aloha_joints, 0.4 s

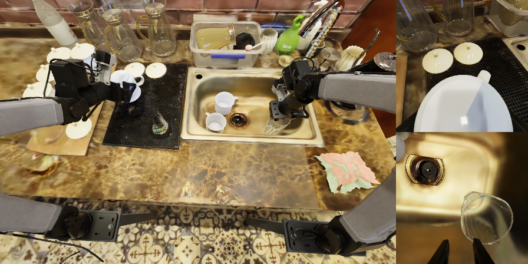R joints 10 115 74 -36 4 2, 403 -285 171, 22 -2 -98, 13 -99 5, 31. L joints -3 97 48 17 12 7, 458 298 278, 82 -24 -53, -28 -96 -1, 86. Camera 56 0 734, 43 3 -90, 4 -100 -2
[-0.048, 1.688, 0.843, 0.289, 0.203, 0.123, 0.94, 0.179, 2.012, 1.288, -0.620, 0.066, 0.026, 0.33]

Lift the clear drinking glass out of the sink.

[-0.054, 1.769, 0.791, 0.473, 0.167, 0.148, 0.50, 0.180, 2.081, 1.271, -0.486, 0.069, 0.026, 0.34]
